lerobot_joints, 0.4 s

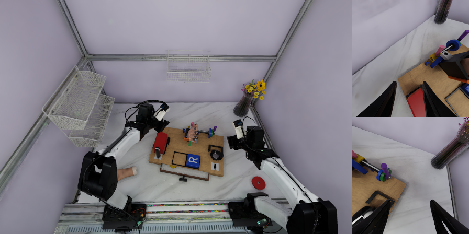R joints 5 61 38 -14 0 -14, 333 -273 164, 79 7 -61, 23 -95 20, 74. L joints -17 91 67 -14 17 22, 422 118 197, 63 -51 -59, -69 -72 -12, 51. Camera -119 71 883, 63 -2 -77, -2 -100 1
{"right_j1.pos": 4.6, "right_j2.pos": 60.5, "right_j3.pos": 37.9, "right_j4.pos": -13.8, "right_j5.pos": -0.5, "right_j6.pos": -14.0, "right_grip.pos": 78, "left_j1.pos": -17.1, "left_j2.pos": 90.9, "left_j3.pos": 67.4, "left_j4.pos": -14.4, "left_j5.pos": 17.0, "left_j6.pos": 21.5, "left_grip.pos": 54}

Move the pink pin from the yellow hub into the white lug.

{"right_j1.pos": 8.6, "right_j2.pos": 65.3, "right_j3.pos": 48.2, "right_j4.pos": -31.5, "right_j5.pos": -0.7, "right_j6.pos": -19.1, "right_grip.pos": 77, "left_j1.pos": -20.8, "left_j2.pos": 102.2, "left_j3.pos": 87.3, "left_j4.pos": -30.9, "left_j5.pos": 25.5, "left_j6.pos": 30.4, "left_grip.pos": 47}
